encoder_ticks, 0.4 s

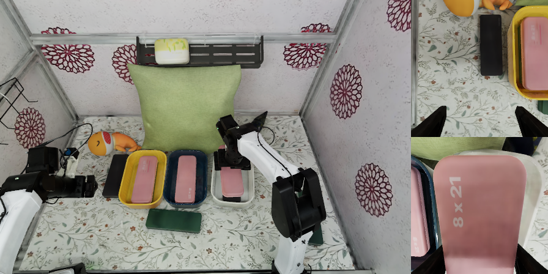R joints 21 106 89 -62 2 20, 368 -169 131, 20 2 -98, 2 -100 -2, 76. L joints 10 65 57 -53 6 9, 274 332 173, 46 -3 -89, -4 -100 2, 86. Camera -108 -69 878, 64 -1 -77, -2 -100 0
2289,3251,3059,1339,2071,2274,76,2163,2792,2701,1441,2112,2155,86

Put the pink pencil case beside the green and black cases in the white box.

2269,3288,3097,1323,2090,2320,35,2163,2792,2701,1441,2112,2155,86
